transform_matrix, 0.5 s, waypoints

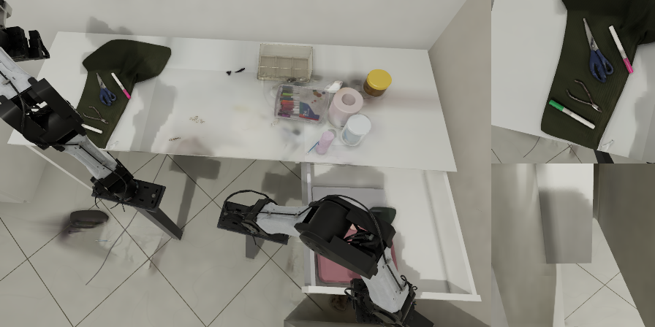R -135 -527 -32, 1 -3 -100, -98 -18 0, 0. L 195 439 319, 40 18 -90, 41 -91 0, 95. Camera -199 -221 877, 40 10 -91, 24 -97 0
right matrix: 0.179 -0.984 0.008 -0.135 -0.983 -0.179 -0.032 -0.527 0.033 -0.002 -0.999 -0.032; gripper: 0.000
left matrix: 0.819 0.410 0.402 0.195 0.371 -0.912 0.176 0.439 0.439 0.005 -0.899 0.319; gripper: 0.095

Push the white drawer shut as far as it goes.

right matrix: 0.181 -0.983 0.026 -0.034 -0.981 -0.183 -0.064 -0.515 0.068 -0.014 -0.998 -0.022
left matrix: 0.818 0.412 0.401 0.195 0.372 -0.911 0.177 0.439 0.438 0.004 -0.899 0.319
